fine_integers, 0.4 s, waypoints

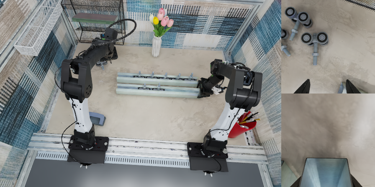R 340 -302 26, 0 26 -97, -100 0 1, 55. L 480 264 148, 49 22 -84, 36 -93 -3, 49. Camera -191 41 877, 51 1 -86, 6 -100 2
33972,-30185,2621,-20800,20873,2797,5514,48040,26425,14796,-28443,-5216,-8275,4939

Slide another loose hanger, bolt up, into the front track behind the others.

33748,-30239,2126,-20843,21065,2783,4530,47354,30351,8769,-30133,-6590,-2907,4955
